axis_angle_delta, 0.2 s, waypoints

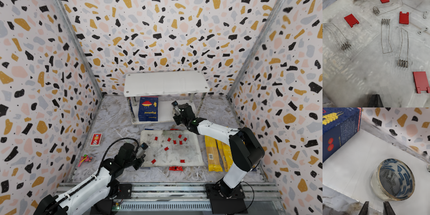R 432 -68 155, 79 23 -57, 44 -86 28, 18. L 179 147 59, 47 -55 -69, -76 -66 1, 0. Camera -127 57 864, 65 -2 -76, -1 -100 1

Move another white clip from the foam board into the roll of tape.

right position: -9.4 1.3 -1.7; rotation: -0.58 0.33 0.74 25.5; gripper: 1.9
left position: -0.1 0.1 -0.2; rotation: 0.77 0.39 0.50 0.8
